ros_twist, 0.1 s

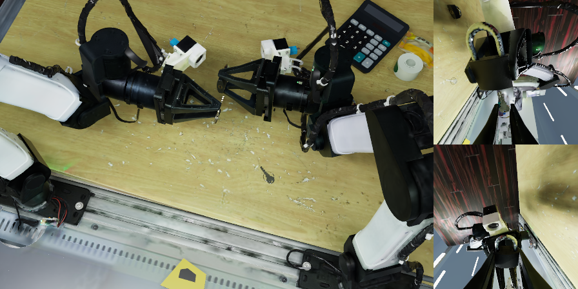R 241 -1 164, 0 100 -8, -14 -8 -99, 32. L 178 7 171, 0 -100 -7, -7 -7 100, 14. Camera -207 -111 854, 42 12 -90, 27 -96 0

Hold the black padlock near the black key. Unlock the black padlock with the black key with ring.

right_twist: {linear: {x: -0.001, y: 0.007, z: 0.005}, angular: {x: 0.00, y: -0.01, z: 0.02}}
right_gripper: {position: 0.000}
left_twist: {linear: {x: -0.003, y: -0.002, z: -0.002}, angular: {x: 0.00, y: 0.00, z: 0.00}}
left_gripper: {position: 0.000}
